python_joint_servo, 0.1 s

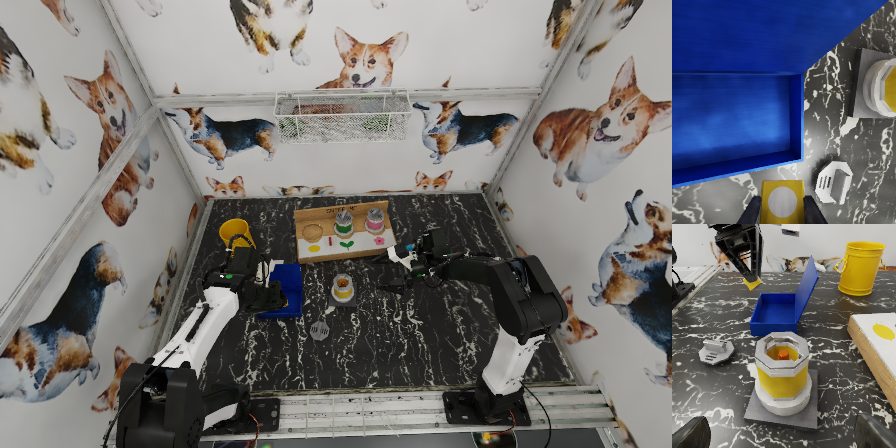R joints 16 106 55 1 -74 -51, 325 -65 115, -5 98 -21, 100 5 1, 80. L joints -9 72 47 -45 20 -14, 257 213 100, 28 -37 -88, -1 -92 39, 23. Camera -119 58 878, 64 -1 -77, -3 -100 -1
right.servo_j([0.281, 1.855, 0.959, 0.009, -1.293, -0.888])
right.gripper.move(0.080)
left.servo_j([-0.156, 1.250, 0.826, -0.787, 0.357, -0.239])
left.gripper.move(0.023)

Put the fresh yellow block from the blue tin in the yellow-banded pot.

left.servo_j([-0.295, 1.176, 0.732, -0.390, 0.429, -0.080])
left.gripper.move(0.012)
